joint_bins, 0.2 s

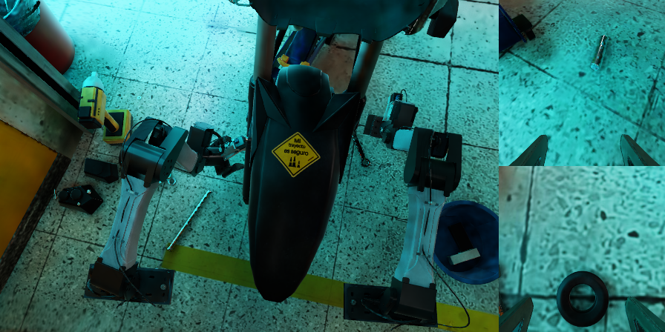R joints -8 170 103 11 -1 0, 564 -387 39, 56 -6 -83, -13 -99 -2, 88. L joints -17 157 69 31 35 40, 403 87 80, 26 -68 -68, -93 -37 2, 70. Camera 57 -8 1165, 28 5 -96, 7 -100 -3

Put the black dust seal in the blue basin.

128 133 134 126 128 128 244 128 128 128 128 128 128 193
